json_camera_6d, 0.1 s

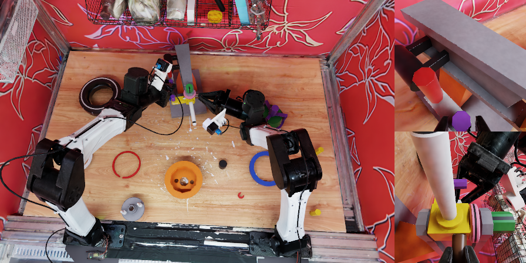R 16 -119 851, -93 -34 14, 0 -39 -92, 14. L -97 -165 872, 51 -44 74, 81 54 -23, 24. Camera 890, -1 -38 -93
{"right": {"position": [0.016, -0.119, 0.851], "rotation": [-0.368, 0.855, -0.366, 0.000, -0.393, -0.919], "gripper": 0.014}, "left": {"position": [-0.097, -0.165, 0.872], "rotation": [0.293, -0.717, -0.632, 0.812, 0.536, -0.232], "gripper": 0.024}}

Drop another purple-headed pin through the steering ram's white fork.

{"right": {"position": [0.016, -0.119, 0.852], "rotation": [-0.368, 0.855, -0.365, 0.000, -0.392, -0.920], "gripper": 0.011}, "left": {"position": [-0.097, -0.166, 0.870], "rotation": [0.290, -0.711, -0.640, 0.811, 0.538, -0.231], "gripper": 0.023}}
